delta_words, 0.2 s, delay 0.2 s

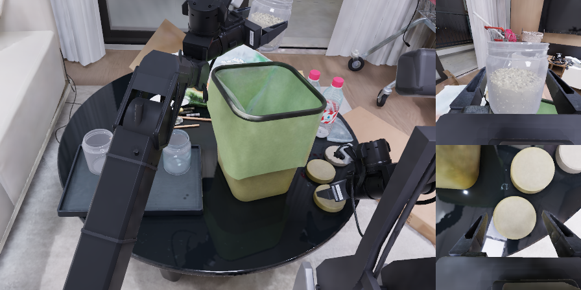R 346 670 573, -25 78 58, 91 0 40, 86. L 122 293 718, 77 -14 62, 63 0 -78, 85. Camera 719, 4 68 73, 100 -6 0

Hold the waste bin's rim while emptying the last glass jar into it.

R left 8 up 107 away 7 tipaway 2 tipleft 1 close 28 L tipaway 0 close 23
